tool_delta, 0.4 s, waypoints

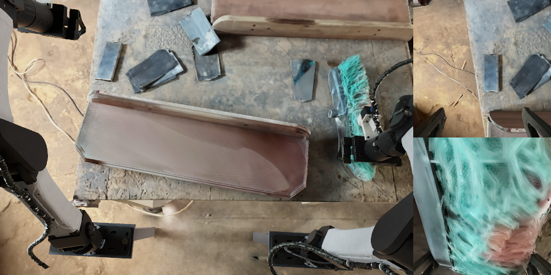R 401 770 168, 0 100 -1, 100 0 -6, 93. L -336 597 446, 8 90 44, 99 -1 -16, 89. Camera 808, 0 96 28, 100 0 0

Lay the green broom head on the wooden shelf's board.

R505502502499502499499 L500500500500500500501
